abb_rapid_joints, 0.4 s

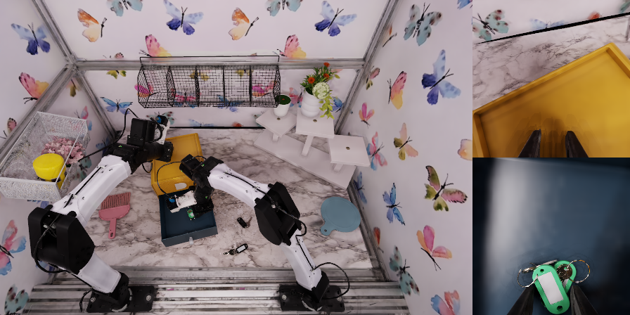R joints 51 127 111 -66 -17 -61, 265 82 99, -13 31 -94, 93 36 -1, 33. L joints -16 94 84 -34 0 0, 448 186 237, 70 -18 -69, -25 -97 -1, 21. Camera -117 -62 893, 62 0 -78, 0 -100 0
T_ROB_R: MoveAbsJ [51.0,127.0,111.5,-66.1,-16.5,-60.8], vmax, fine, tool0;
T_ROB_R: g_MoveTo 32.8;
T_ROB_L: MoveAbsJ [-16.4,94.4,83.7,-33.5,-0.4,-0.3], vmax, fine, tool0;
T_ROB_L: g_MoveTo 20.7;

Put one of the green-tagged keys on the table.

T_ROB_R: MoveAbsJ [51.1,127.0,111.9,-66.4,-16.5,-60.7], vmax, fine, tool0;
T_ROB_R: g_MoveTo 24.6;
T_ROB_L: MoveAbsJ [-16.1,95.3,82.0,-36.5,0.0,-0.2], vmax, fine, tool0;
T_ROB_L: g_MoveTo 19.8;
